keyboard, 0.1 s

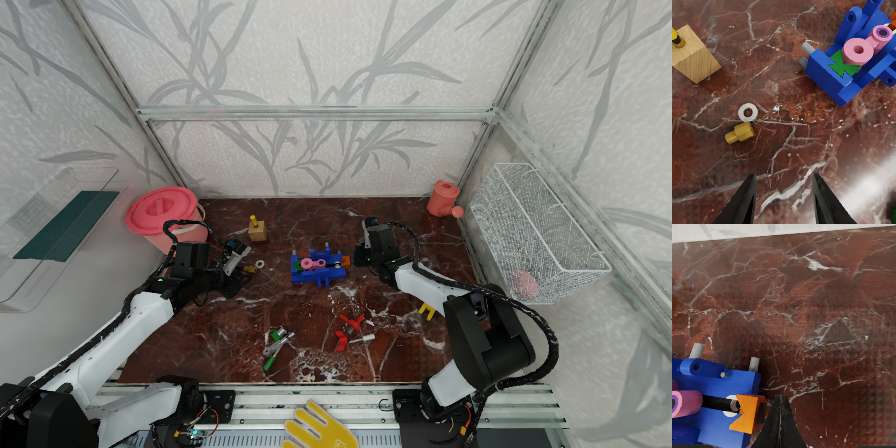R 81 697 466, -30 66 69, 95 21 21, 0. L -270 671 360, 37 75 55, 83 0 -56, 36. Camera 797, 0 77 64, 100 0 0

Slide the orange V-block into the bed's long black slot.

R> d1 f8 s3 k1 j1
